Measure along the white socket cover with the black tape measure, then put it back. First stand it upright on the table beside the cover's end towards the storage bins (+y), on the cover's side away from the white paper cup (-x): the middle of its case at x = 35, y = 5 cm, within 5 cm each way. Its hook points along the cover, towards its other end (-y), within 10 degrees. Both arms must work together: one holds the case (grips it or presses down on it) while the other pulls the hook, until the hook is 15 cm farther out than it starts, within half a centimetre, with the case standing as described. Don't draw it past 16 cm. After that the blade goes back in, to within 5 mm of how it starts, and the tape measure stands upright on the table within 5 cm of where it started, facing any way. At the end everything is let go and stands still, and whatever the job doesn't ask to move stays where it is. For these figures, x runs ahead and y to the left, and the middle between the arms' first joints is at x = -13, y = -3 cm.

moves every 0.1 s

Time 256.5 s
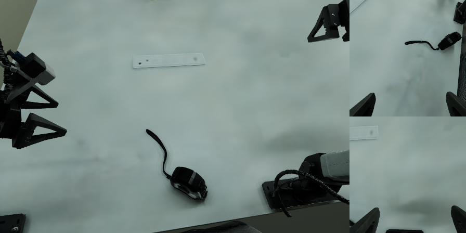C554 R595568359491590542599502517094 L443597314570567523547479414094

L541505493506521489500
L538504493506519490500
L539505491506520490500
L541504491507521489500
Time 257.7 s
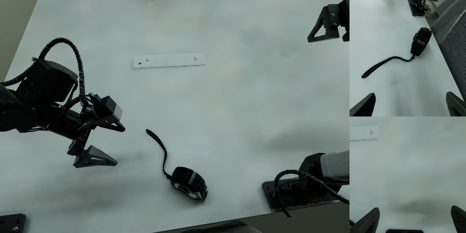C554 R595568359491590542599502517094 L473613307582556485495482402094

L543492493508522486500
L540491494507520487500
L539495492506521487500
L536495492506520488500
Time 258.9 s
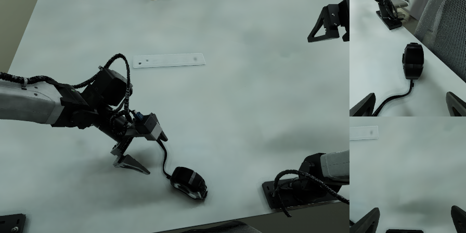C554 R595568359491590542599502517094 L495619304579547461457497410094

L514494493499509495500
L513495492499509495500
L512495492499509495500
L507496492497508497500
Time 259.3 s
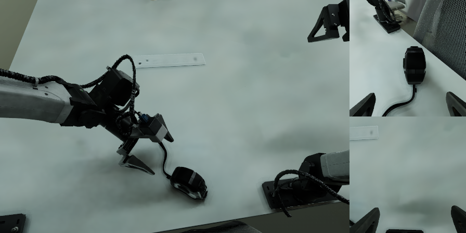C554 R595568359491590542599502517094 L499619304579546458453501412094

L505496493497506497500
L503495493496505498500
L502495492496504498500
L502496492496504498500
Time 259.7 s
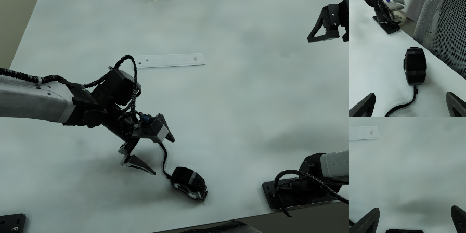C554 R595568359491590542599502517094 L499619304578545458452501412094

L502496492496504499500
L502496494496504499500
L501498496497503500500
L500499497
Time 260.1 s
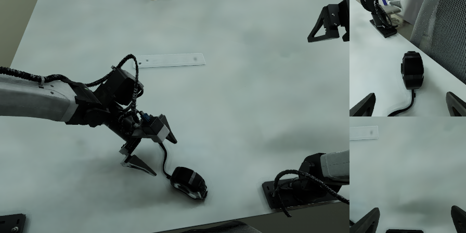C554 R595568359491590542599502517094 L500618302578543454449500414094

L499501498
hold
hold
hold
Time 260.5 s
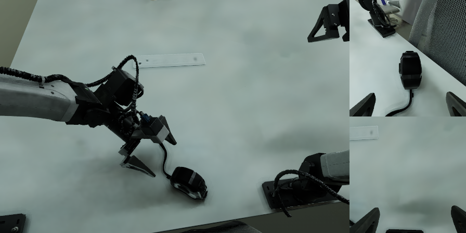C554 R595568359491590542599502517094 L500618302577543453448498414094

hold
hold
L508507495501498500500
L516514489501497500500
L522521485501496500500
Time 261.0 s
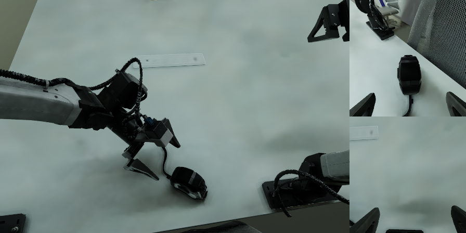C554 R595568359491590542599502517094 L503619298577542451447499415094

L523528486501493501500
L521528493501492501492
L520524499502492500492
L517518503502493499500
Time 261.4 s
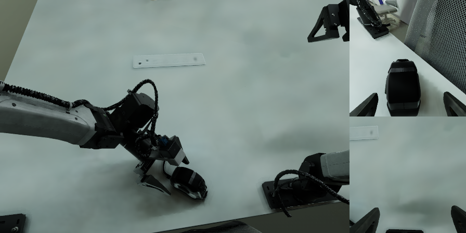C554 R595568359491590542599502517094 L509627292576542451447497415087

L511512506503493499500
L510510506503494499494
L509509505503494499494
L509510504503495500500
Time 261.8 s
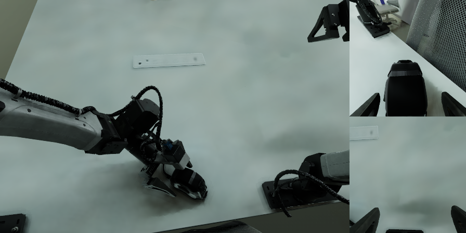C554 R595568359491590542599502517094 L512630292577542452448497414082

L509510503503495500500
L509508504503495500500
L510506506503495499500
L511505506503495499500
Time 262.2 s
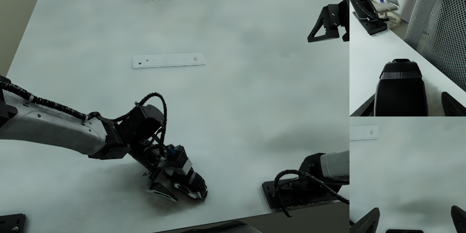C554 R595568359491590542599502517094 L513633290576543452448496414082

L510503508503495498500
L509500509504495498500
L508498510504495498500
L507497510504495498500
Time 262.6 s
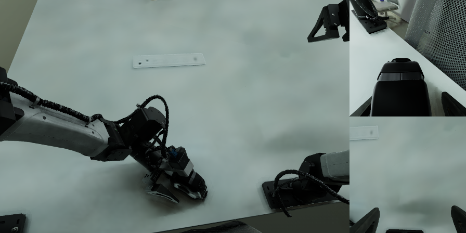C554 R595568359491590542599502517094 L513634290576543452449495414082

L507497509503495498500
L506497509503495498500
L505498507503496498500
L503499505502497499500
